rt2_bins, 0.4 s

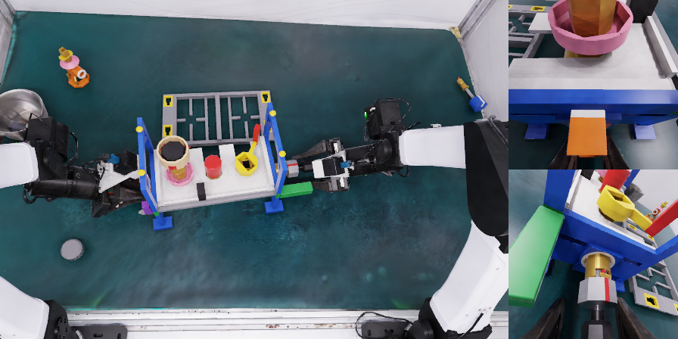R 320 -111 44, 0 93 -37, 90 17 41, 51. L 278 199 37, 13 -81 -57, -99 -15 -1, 21. Camera -14 21 724, 44 -5 -90, -2 -100 5

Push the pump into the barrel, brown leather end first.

0 128 128 127 128 128 127 112 128 128 128 128 128 128 255
